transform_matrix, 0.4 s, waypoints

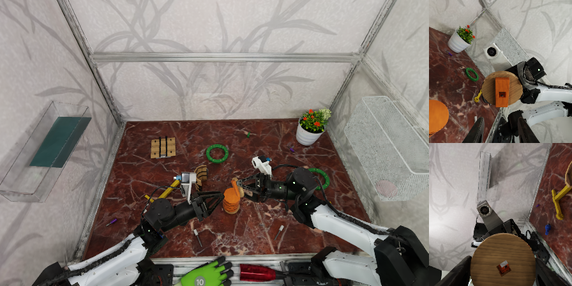R 209 -24 247, 9 100 1, 18 0 -98, 66. L 185 45 242, 41 -91 7, -60 -21 77, 37. Camera -124 66 885, 63 -1 -78, -1 -100 1
right matrix: 0.980 0.180 0.088 0.209 -0.089 -0.004 0.996 -0.024 0.180 -0.984 0.012 0.247; gripper: 0.066
left matrix: 0.683 -0.601 0.415 0.185 0.362 -0.214 -0.907 0.045 0.634 0.770 0.072 0.242; gripper: 0.037

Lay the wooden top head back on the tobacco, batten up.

right matrix: 0.980 0.180 0.088 0.209 -0.089 -0.004 0.996 -0.024 0.180 -0.984 0.012 0.248; gripper: 0.059
left matrix: 0.677 -0.610 0.411 0.200 0.350 -0.225 -0.909 0.001 0.647 0.760 0.061 0.244; gripper: 0.036
